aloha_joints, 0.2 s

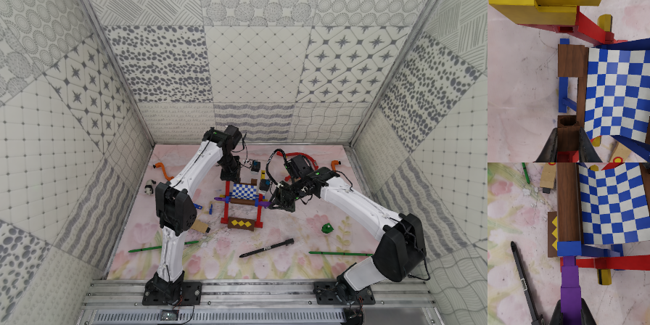R joints 31 88 75 -53 -28 -45, 262 -54 170, 4 58 -81, 99 -13 -5, 16. L joints -27 122 125 -85 13 68, 374 81 181, 3 -27 -96, -99 10 -6, 21. Camera -118 57 881, 64 -1 -77, 0 -100 0
[-0.467, 2.124, 2.184, -1.479, 0.219, 1.190, 0.22, 0.546, 1.543, 1.307, -0.931, -0.496, -0.784, 0.17]

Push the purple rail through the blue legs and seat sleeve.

[-0.467, 2.124, 2.184, -1.479, 0.219, 1.189, 0.00, 0.561, 1.570, 1.326, -0.909, -0.498, -0.783, 0.00]
